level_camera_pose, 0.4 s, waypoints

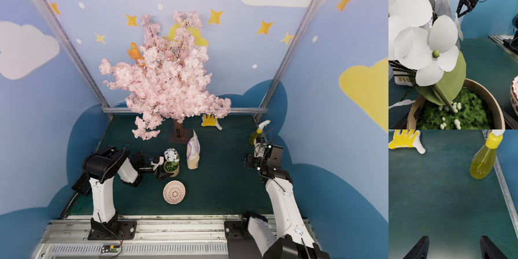R 309 648 345, 6 72 69, 100 0 -8, 65. L -121 744 331, 99 10 10, 10 1 -99, 79. Camera 805, 1 78 63, 100 -1 0
R577662336506572569600500492065 L470686333599510510510501401079

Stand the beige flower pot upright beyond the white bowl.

R577662336506572569600499492065 L470687332599511510510499401071
